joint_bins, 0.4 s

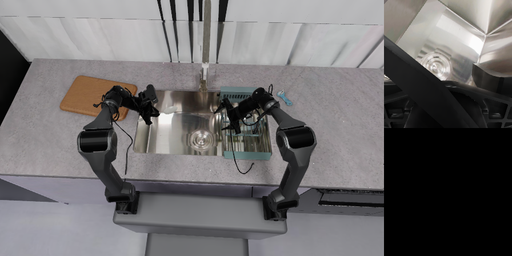R joints 13 110 -76 46 62 47, 345 -79 282, 4 67 -75, 84 38 39, 74. L joints 6 100 -68 -40 61 95, 358 212 303, 19 -53 -82, 94 35 -1, 8. Camera -193 18 1177, 48 3 -87, 4 -100 -1

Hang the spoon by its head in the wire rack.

130 122 152 174 128 140 219 100 126 139 117 121 142 0
